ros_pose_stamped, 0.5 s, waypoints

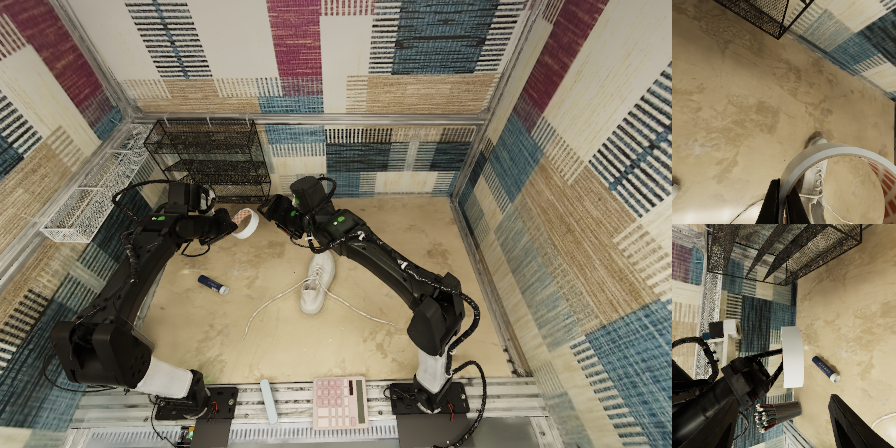R 374 101 324, 48 77 -42, 6 -51 -86, 66. L 403 229 246, 59 -30 -75, 16 -87 47, 6. Camera -113 -64 884, 63 -1 -78, -2 -100 -1
right_pose: {position: {x: 0.3738, y: 0.1008, z: 0.3243}, orientation: {x: -0.838, y: 0.097, z: -0.228, w: 0.486}}
right_gripper: {position: 0.0664}
left_pose: {position: {x: 0.4026, y: 0.2289, z: 0.2464}, orientation: {x: 0.923, y: 0.152, z: 0.285, w: 0.209}}
left_gripper: {position: 0.0058}

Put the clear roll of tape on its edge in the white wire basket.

right_pose: {position: {x: 0.3719, y: 0.1040, z: 0.3246}, orientation: {x: -0.838, y: 0.095, z: -0.224, w: 0.488}}
right_gripper: {position: 0.0650}
left_pose: {position: {x: 0.3959, y: 0.2262, z: 0.2626}, orientation: {x: 0.918, y: 0.144, z: 0.295, w: 0.224}}
left_gripper: {position: 0.0000}
